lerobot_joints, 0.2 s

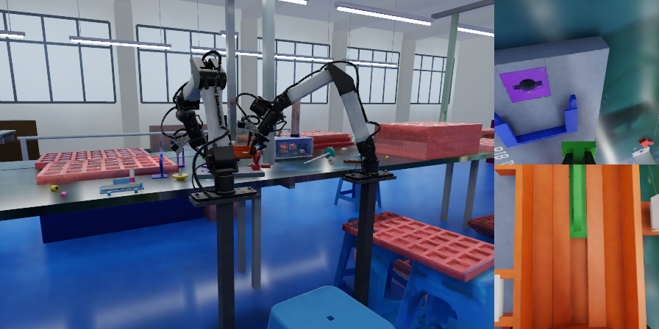R joints 49 111 82 -27 -2 -29, 322 61 107, 35 43 -83, 93 -27 25, 68. L joints 1 109 82 -55 23 -71, 383 256 90, 13 -38 -92, 93 -27 25, 5. Camera -882 649 288, 89 -42 -18, -43 -90 0
{"right_j1.pos": 48.6, "right_j2.pos": 110.9, "right_j3.pos": 81.9, "right_j4.pos": -27.5, "right_j5.pos": -1.6, "right_j6.pos": -28.9, "right_grip.pos": 72, "left_j1.pos": 1.5, "left_j2.pos": 108.9, "left_j3.pos": 81.7, "left_j4.pos": -55.2, "left_j5.pos": 22.7, "left_j6.pos": -71.3, "left_grip.pos": 6}

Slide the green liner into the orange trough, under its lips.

{"right_j1.pos": 48.6, "right_j2.pos": 110.8, "right_j3.pos": 81.9, "right_j4.pos": -27.5, "right_j5.pos": -1.6, "right_j6.pos": -28.9, "right_grip.pos": 30, "left_j1.pos": -0.7, "left_j2.pos": 107.9, "left_j3.pos": 79.3, "left_j4.pos": -51.7, "left_j5.pos": 21.1, "left_j6.pos": -74.5, "left_grip.pos": 0}
